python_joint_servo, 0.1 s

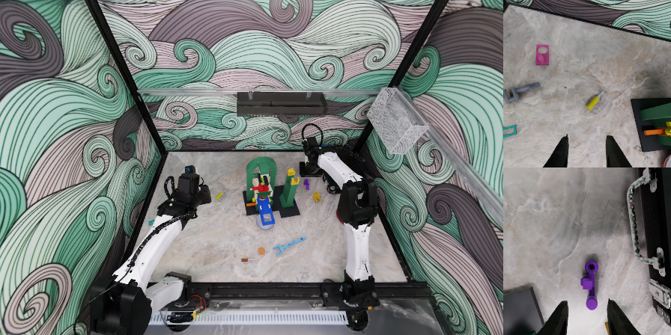R joints 12 129 112 -56 9 14, 504 -223 86, 34 -9 -94, -7 -100 7, 37. L joints -12 65 50 -26 -7 -19, 338 254 192, 75 -4 -66, 10 -98 17, 34. Camera -126 57 887, 64 0 -76, 0 -100 0
right.servo_j([0.210, 2.245, 1.952, -0.971, 0.151, 0.249])
right.gripper.move(0.037)
left.servo_j([-0.211, 1.140, 0.870, -0.460, -0.114, -0.332])
left.gripper.move(0.034)

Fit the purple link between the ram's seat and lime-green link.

right.servo_j([0.217, 2.267, 1.941, -1.005, 0.166, 0.250])
right.gripper.move(0.038)
left.servo_j([-0.091, 1.102, 0.926, -0.690, -0.030, -0.135])
left.gripper.move(0.035)
